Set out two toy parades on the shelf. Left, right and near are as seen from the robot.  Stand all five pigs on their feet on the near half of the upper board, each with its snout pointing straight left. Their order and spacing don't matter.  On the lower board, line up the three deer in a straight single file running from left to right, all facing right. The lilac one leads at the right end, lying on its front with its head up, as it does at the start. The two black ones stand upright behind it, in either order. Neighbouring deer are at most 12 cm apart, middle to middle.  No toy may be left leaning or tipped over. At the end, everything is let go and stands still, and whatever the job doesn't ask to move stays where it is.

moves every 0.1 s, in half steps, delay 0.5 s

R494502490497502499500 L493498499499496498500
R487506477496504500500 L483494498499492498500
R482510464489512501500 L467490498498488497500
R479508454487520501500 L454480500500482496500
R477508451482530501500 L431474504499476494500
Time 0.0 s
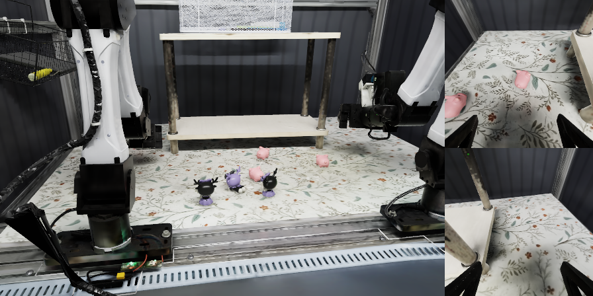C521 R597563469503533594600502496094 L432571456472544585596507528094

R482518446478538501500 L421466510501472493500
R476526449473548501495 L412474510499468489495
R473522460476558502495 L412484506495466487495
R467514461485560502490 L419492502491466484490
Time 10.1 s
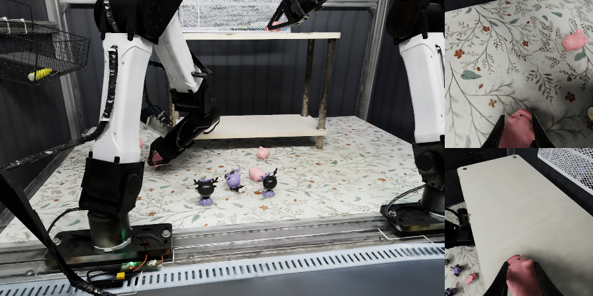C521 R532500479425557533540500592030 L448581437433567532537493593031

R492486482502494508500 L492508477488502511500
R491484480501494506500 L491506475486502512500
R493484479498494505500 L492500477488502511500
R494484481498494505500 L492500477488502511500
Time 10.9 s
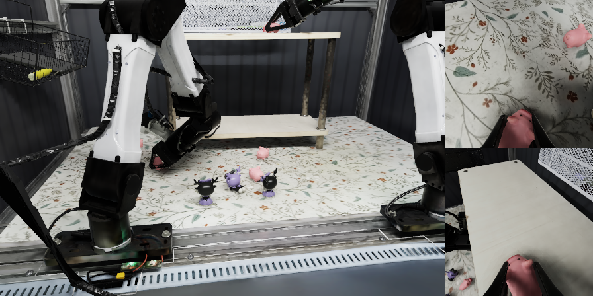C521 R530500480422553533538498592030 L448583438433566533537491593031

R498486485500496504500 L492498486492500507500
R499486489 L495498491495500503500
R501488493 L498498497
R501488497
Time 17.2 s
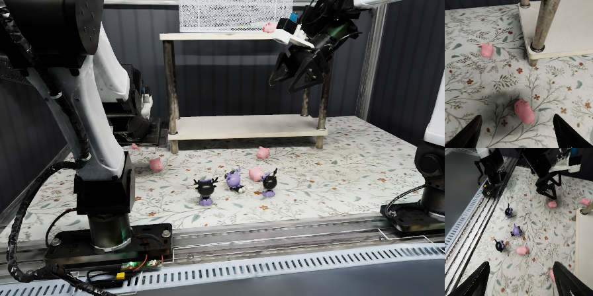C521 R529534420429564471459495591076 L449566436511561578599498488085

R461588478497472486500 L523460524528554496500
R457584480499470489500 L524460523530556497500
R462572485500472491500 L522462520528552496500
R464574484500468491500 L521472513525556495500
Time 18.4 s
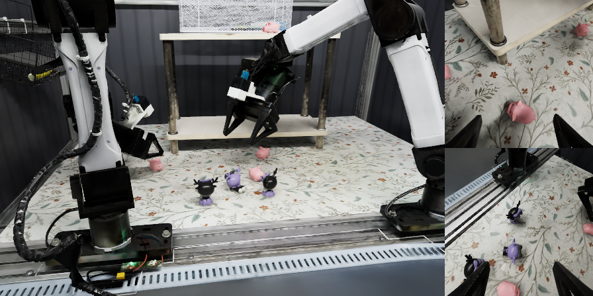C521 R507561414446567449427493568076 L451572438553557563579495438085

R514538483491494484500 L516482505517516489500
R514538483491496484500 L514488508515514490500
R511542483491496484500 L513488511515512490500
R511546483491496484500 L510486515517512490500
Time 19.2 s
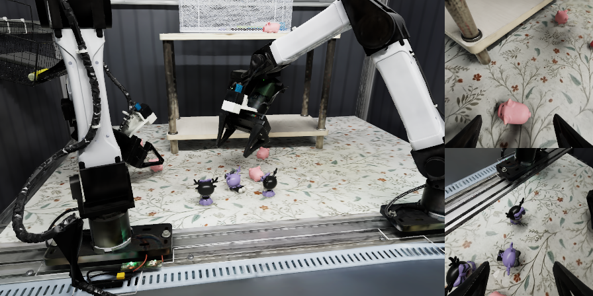C521 R503567413450567445421491561076 L453577436563557552567495426085

R522540481489498481500 L507468517517508490500
R522540481489498481500 L509468516517508490500
R520534482490498483500 L509468516517506490500
R517522486492498486500 L509472511515506490500
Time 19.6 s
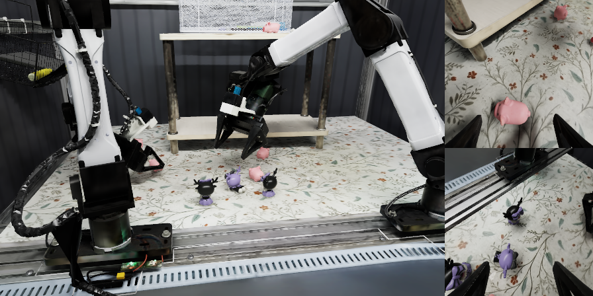C521 R502567413449567446421489561076 L453579436564557552566494425085

R511508491496500493500 L507478508511504491500
R507500496 L505484504508504493500
L504490503
R498494501 L503496501
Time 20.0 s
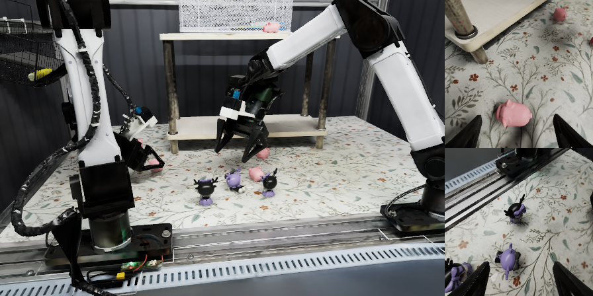C521 R504571412453568444421495560076 L453577437565555553565496424085

R497494502
R497494502
R497494502
R497494502
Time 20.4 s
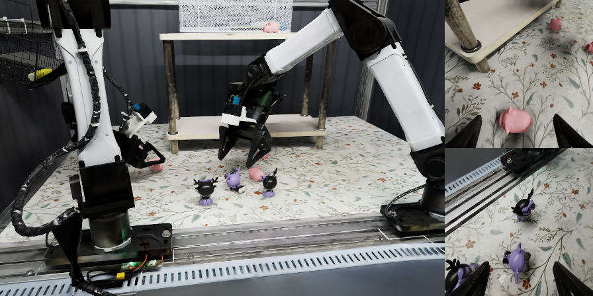C521 R505573411456568442420499560076 L454574438568549554563498422085

R497494502
R497494502
R497494502
R497494502
R497494502
R494512497501498502500 L504520503498502501500
R491530491 L508536510498506501500
R489548488500494500500 L510546513499508503500
R491562484 L510542517502510503500
R495562491498496497496 L507524517505506504500
R500558496 L502516515505504504500
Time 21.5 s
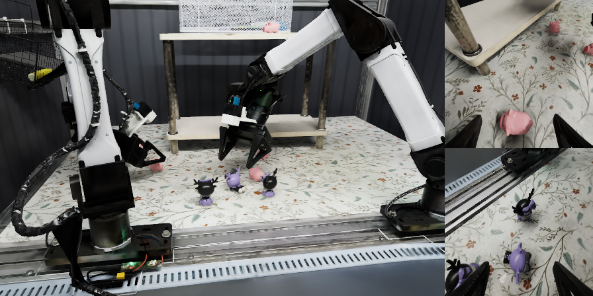C521 R505573411455568442420499560076 L454574438568549554563498422085

R502542499496500497490 L500508509505502504500
R503532498496500497491 L501508506
R505528497495500496490 L502506503
R507526496495500496491 L502506503
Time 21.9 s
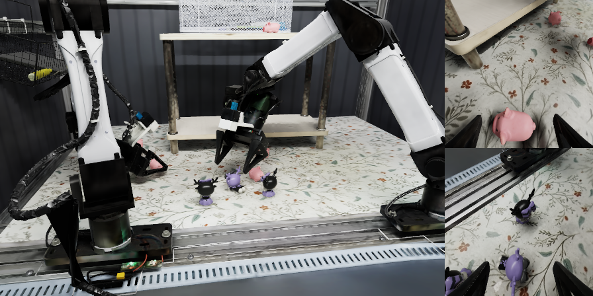C521 R503577409456568442419496558075 L456582439571550550560495420085

R507524496495500496490 L503506501501502502495
R507524496495500496490 L503506501500502500495
R507520496495500496490 L503504501500500500490
R503514498496500497490 L503504501500500500490
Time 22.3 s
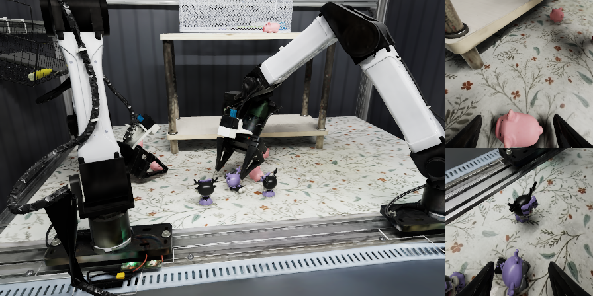C521 R503579409455568442419496558062 L455583440570550551560497420085

R502504499499500498490 L503500501500500500490
R500498500500500500490 L503502498498500501490
R501496502500500500490 L503502496497500499490
R499496503500500500490 L501502497497500499490
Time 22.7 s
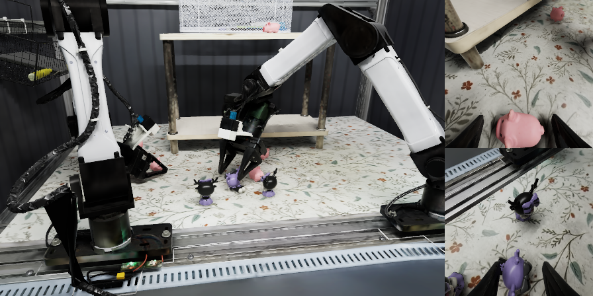C521 R503582409457568441419498558045 L455583441570550551560498420075

R499490503500506500490 L501502497497500499490
R500484504500512500495 L501502497497500499490
R503476510499522503495 L501500497497500499490
R507466517501530502495 L501500497498500501490
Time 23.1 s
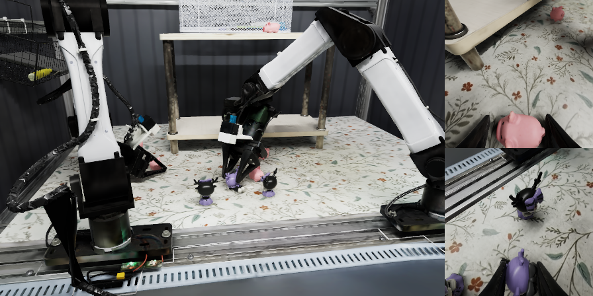C521 R503583408457568441419499558035 L456583441570550551559499419062

R512454534501538502505 L500488500498500501490
R511440553504546503500 L501476502500498500490
R514430575506552506500 L504456503501498502495
R518426582507554508500 L505438509502498503495
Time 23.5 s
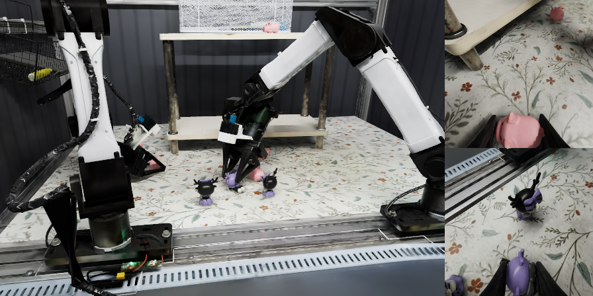C521 R504583408455568442420499561035 L456583441570550551559498419048

R523430588508556507500 L510420513501494506495
R526436588507556505500 L509416516498490505505
R514450566507540505500 L506438510496490505500
R513452564507538505500 L504436511494484506500
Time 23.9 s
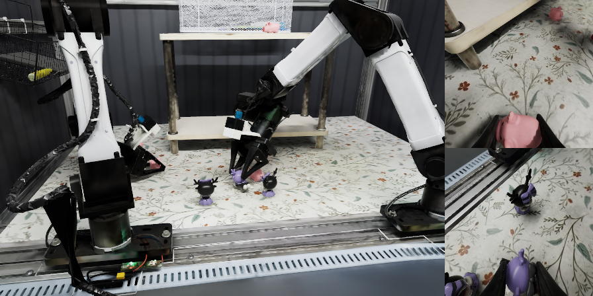C521 R508579412446568450434503575035 L456582440571550550559496420044

R516454566507538505500 L507432512490480508500
R518456557507536505500 L507432512493480508500
R520450565510538506500 L507420517496476509500
R521450566510540506500 L504418516491472509500
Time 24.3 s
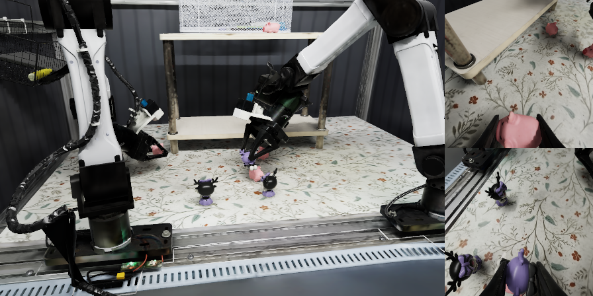C521 R514572423435567466456503590035 L459570442570550552560499420044

R518452561510536506500 L503426514491472509500
R519454563512540505500 L502416515494470510500
R519452563512542505500 L500416512493466508500
R518454557513538507500 L500424509493468508500
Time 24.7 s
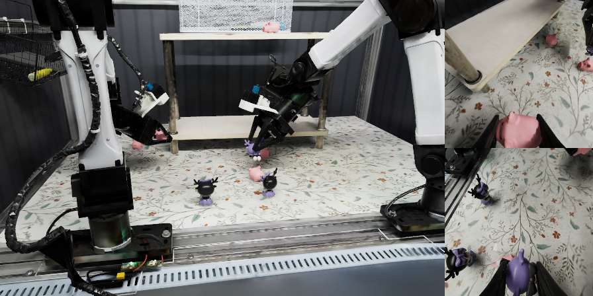C521 R518569429431568476471505596035 L461561443565554554565498424044

R518452561513540507500 L500416509495468507500
R519452563513544507500 L499412510497466506500
R515454560515540506500 L498418508498468505500
R517454559516542507500 L497410506501466506500
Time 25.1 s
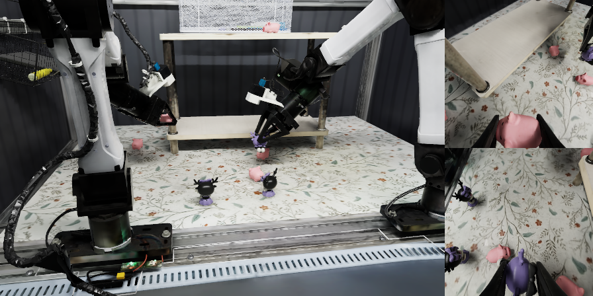C521 R523566436428569490491505599035 L465549444556559558573497432044

R516452562516544507500 L497406506500464504500
R516454558516540507500 L497414506500466504500
R515450560516544507500 L498406508505464504500
R516448562518546508500 L498404508505462504500
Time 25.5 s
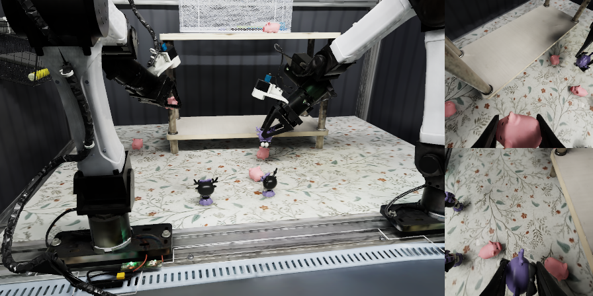C521 R526565441428570501507506600035 L467539445550562560579496439044

R516450558518542508500 L496410509506464503500
R515448560518544508500 L494404515508462502500
R517446564518546508500 L494406517507458501500
R514448558518542508500 L495420519507462501500
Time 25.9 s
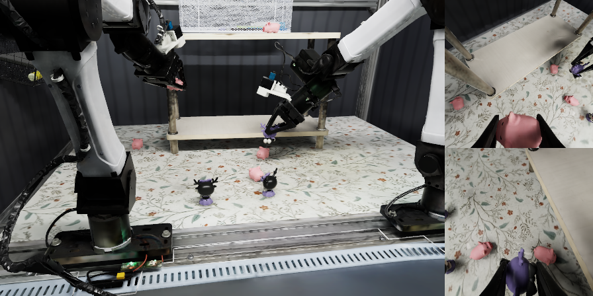C521 R530564446431571515526506596035 L471527445540566564587495450044

R517446559518546508500 L497420527509458500500
R519446563520550507500 L497420531510454501500
R514446558521542509500 L494428531510460501500
R516444562521546509500 L495424540516458500500
